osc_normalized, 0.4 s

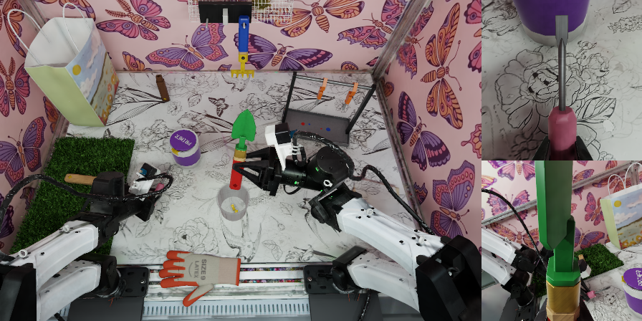R 207 -31 281, 17 98 8, 93 -13 -35, 20. L 238 210 34, 59 -40 -70, -55 -83 1, 20. Camera -93 -21 849, 47 -2 -88, -2 -100 2

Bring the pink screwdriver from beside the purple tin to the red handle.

[0.000, 0.000, 0.000, 0.000, 0.000, 0.000, 1.00, -0.123, -0.016, 0.025, 0.117, 0.239, -0.005, 0.99]
